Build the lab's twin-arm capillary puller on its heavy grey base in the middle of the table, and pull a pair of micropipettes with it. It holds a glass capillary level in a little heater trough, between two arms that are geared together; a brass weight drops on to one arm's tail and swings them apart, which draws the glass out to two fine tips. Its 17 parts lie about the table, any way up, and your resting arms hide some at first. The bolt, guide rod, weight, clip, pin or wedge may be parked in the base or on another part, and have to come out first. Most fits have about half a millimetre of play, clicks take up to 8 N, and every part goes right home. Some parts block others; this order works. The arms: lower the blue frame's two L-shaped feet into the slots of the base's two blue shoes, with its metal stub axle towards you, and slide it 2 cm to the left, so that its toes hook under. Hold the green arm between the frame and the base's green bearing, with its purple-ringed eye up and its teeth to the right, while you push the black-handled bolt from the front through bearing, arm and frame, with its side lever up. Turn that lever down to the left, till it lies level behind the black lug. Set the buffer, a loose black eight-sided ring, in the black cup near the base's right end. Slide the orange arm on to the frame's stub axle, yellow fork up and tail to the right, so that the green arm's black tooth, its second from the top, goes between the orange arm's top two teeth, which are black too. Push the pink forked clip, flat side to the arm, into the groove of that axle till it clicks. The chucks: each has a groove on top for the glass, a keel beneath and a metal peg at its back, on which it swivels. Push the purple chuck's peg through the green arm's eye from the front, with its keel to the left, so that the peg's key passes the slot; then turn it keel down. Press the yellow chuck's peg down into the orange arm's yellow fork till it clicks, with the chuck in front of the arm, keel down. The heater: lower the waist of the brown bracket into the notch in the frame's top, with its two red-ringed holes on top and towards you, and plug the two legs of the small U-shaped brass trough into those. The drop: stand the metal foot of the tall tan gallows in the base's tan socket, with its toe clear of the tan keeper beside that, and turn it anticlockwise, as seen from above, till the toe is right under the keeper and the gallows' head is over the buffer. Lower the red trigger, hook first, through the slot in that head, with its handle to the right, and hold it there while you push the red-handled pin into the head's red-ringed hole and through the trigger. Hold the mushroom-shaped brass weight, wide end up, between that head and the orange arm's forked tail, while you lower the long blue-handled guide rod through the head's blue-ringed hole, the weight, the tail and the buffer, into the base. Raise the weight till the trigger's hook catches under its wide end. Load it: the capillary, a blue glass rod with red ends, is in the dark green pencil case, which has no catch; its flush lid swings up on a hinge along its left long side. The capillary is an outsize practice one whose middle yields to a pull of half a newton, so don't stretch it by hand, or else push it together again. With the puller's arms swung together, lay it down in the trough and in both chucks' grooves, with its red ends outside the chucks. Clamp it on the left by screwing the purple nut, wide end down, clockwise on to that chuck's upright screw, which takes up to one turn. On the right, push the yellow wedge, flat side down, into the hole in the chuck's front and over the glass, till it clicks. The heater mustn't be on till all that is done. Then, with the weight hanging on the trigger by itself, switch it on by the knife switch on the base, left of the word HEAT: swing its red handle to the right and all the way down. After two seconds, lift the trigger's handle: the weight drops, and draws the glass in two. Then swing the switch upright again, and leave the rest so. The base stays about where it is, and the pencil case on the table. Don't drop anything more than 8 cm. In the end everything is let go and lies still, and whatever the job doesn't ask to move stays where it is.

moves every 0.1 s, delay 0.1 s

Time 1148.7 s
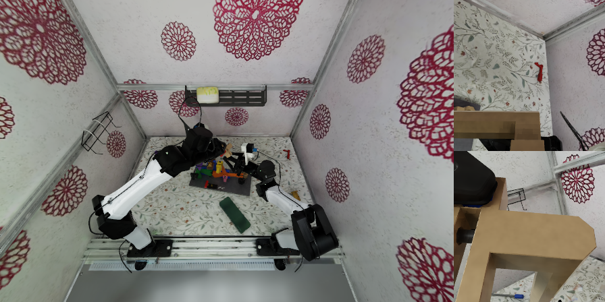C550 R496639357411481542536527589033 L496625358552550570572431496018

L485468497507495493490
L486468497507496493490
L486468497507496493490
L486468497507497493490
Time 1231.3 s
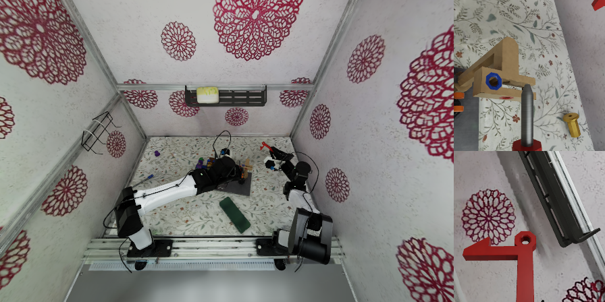C550 R553651377449493586536408514014 L516662352560554559576439479013

R465479471512482478490 L500491499
R465479471512482478490 L500492498
R468485472511483479490 L500492498
R471490474510484480490 L500492499
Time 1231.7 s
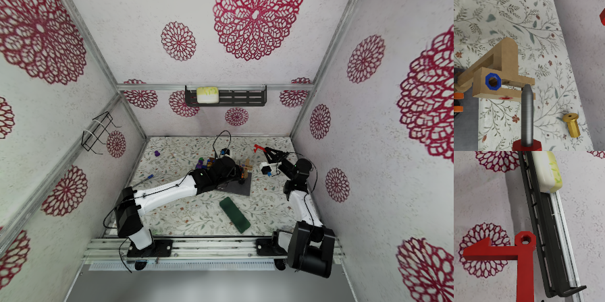C550 R543644370434496575514401507014 L516662352560554559576439479013

R479507479506488486490 L500492498
R486521484504492491490 L500491498
R492530489502495495490 L500491499
R495532492501497497490 L500491498
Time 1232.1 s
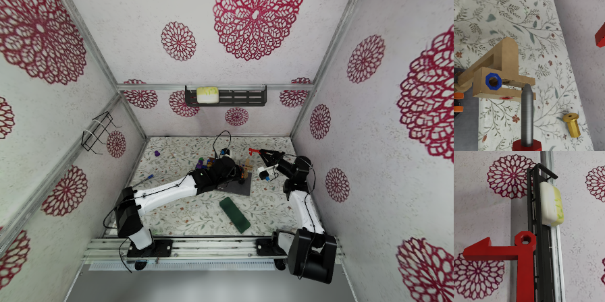C550 R538645365426500567500400501014 L516662352560554559576439479013

R497525494502498498490 L500491499
R497516494503498498490 L500491498
R497512494504498498490 L500491498
R497510494504498498490 L500491499
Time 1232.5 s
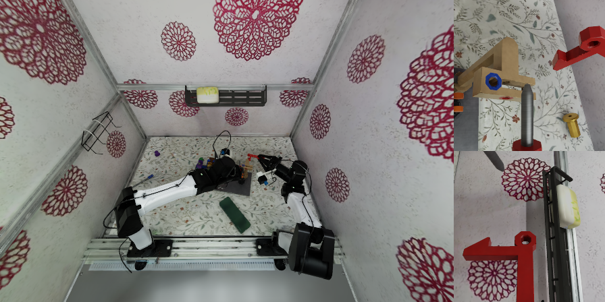C550 R537653365425502566499400503014 L516662352560554559576439479013

R497512494503498499490 L500491498
R497511493502499499490 L500491499
R497511493 L500491498
R497510493 L500491498
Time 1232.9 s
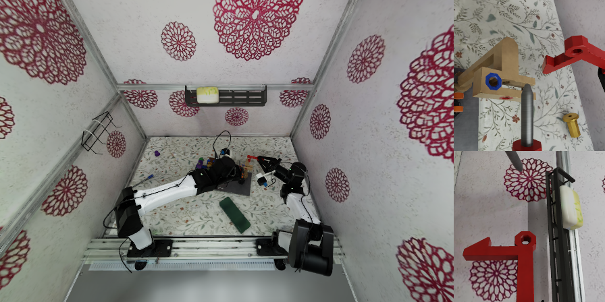C550 R537657365425502566499400502014 L516662352560554559576439479013

R498509494 L500491498
R499507495 L500491499
R499504495 L500491498
R498503495 L500492499
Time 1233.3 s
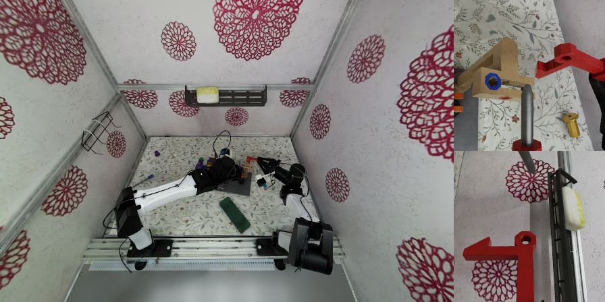C550 R537658365425502566499400502014 L516662352561553559576438478013

R498503495 L500494499
R499504495 L500495499
R499504495 L500495499
R499504495 L500495499
R498504495 L500495499
R498504495 L500495499
R499504495 L500495499
R499504495 L500495499
R499504495 L500495499
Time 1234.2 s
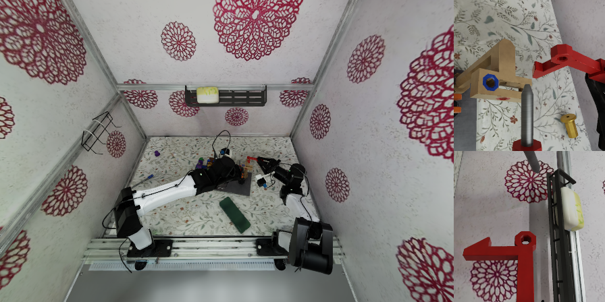C550 R537658365425502566499400501014 L516661352561553559575438478013

R499504494 L501497500
R499504495
R499503495
R499501496
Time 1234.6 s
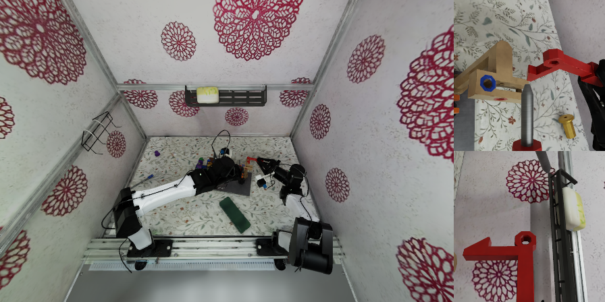C550 R537659365425502566499400501014 L516660352561552559575438478013

R499501495
R499501496
R499501496
R499501496
R499501496
R499501496
R499500496
R499499496
R499498497
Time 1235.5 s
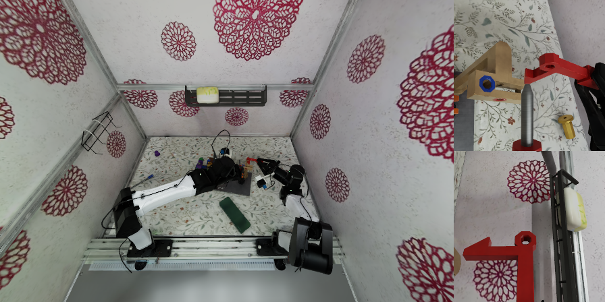C550 R537659364425502566498400501014 L516660352561552560575437478013

R499498497
R499498498
R499498498
R500502499501499500490
R500506499
R501506499501498500490
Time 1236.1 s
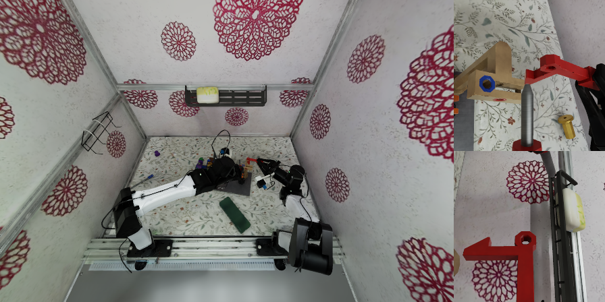C550 R537659364425502566498400500014 L516660352561552560575437478013

R501508500
R501506501
R501506500500498501490
R501505501
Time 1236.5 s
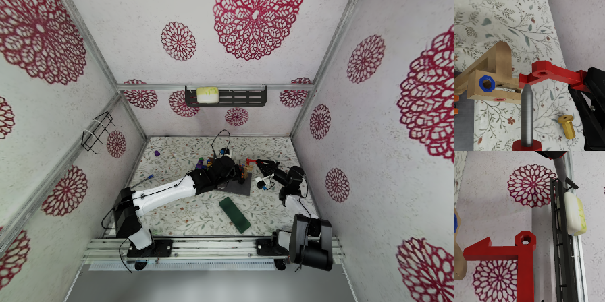C550 R536661364423501564498400500014 L516660352561552560575437478013

R501504500
R502503500
R502503500
R502504501
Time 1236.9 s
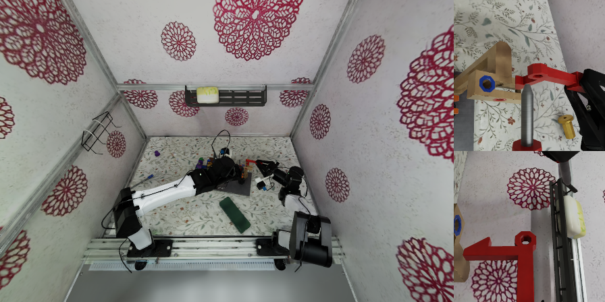C550 R536662364422501563498400498014 L516660352561552560575437478013

R502505501
R502505501
R502505501
R502505501
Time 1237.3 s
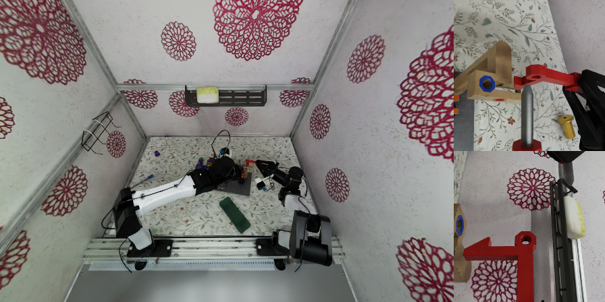C550 R536663364422500563498400498014 L516660352561552560575437478013

R502505501
R502506501497499502490
R502505501
R502504501
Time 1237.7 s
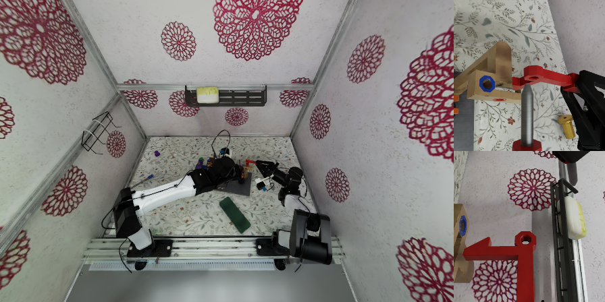C550 R536663364422500563498400498014 L516660352561552560575437478013

R503502500
R503502500
R503502501
R503502501
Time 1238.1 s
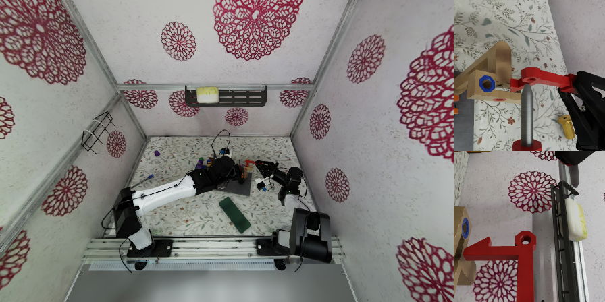C550 R536664364421500562499400499014 L517660352561552560575437478013

R504502501
R504502501
R503502501
R503502501
R503502501
R503502501
R503502501
R503502501
R502502501
R501502501
R501502501
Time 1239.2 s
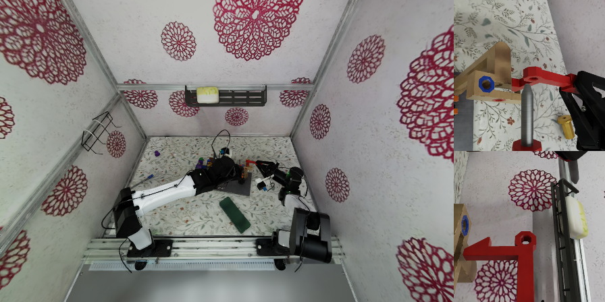C550 R536664364422500562499400500014 L517660352561552560575437478013

R501502501
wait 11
R500501500
R500502500
R500503500
R500503500
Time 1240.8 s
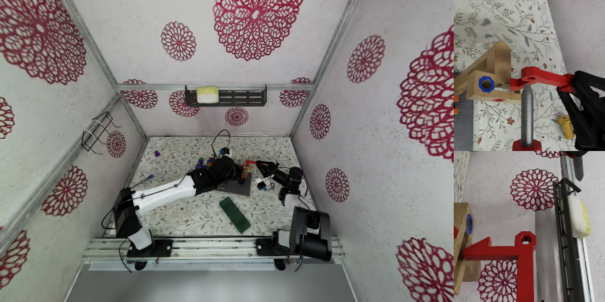C550 R536665364422501562500400501014 L517660352561552560575437478013

R500504499
R500504499
R500504499
R500503499
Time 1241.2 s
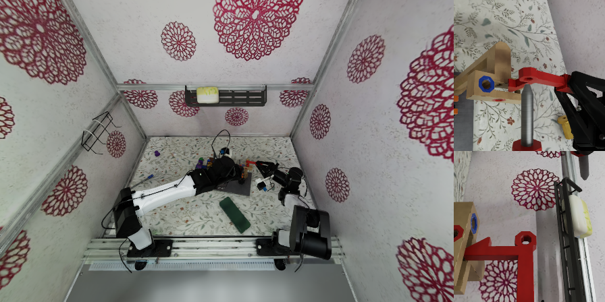C550 R536666364422501562500400501014 L517660352561552560575437478013

R499503499
R499503499
R500504499
R500504499
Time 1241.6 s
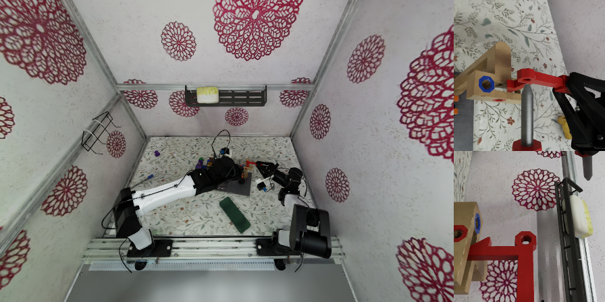C550 R536666364422501562500400501014 L517660352561552560575437478013

R500503499
hold
hold
hold
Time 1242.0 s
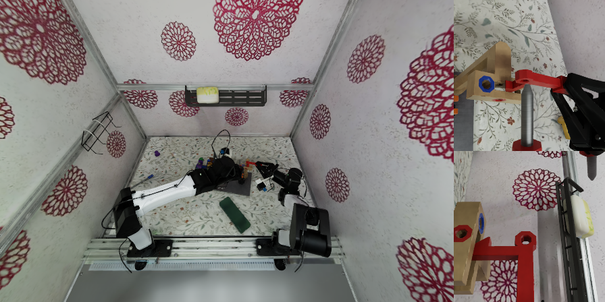C550 R536667364422501562500400501014 L517660352561552560575437478013

hold
hold
R499503500
R499506500
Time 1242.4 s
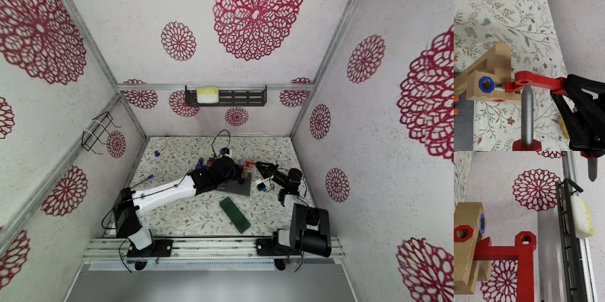C550 R536667364422501562500400500014 L517660352561552560575437478013

R499507500
R499507500
R499506500
R499504501
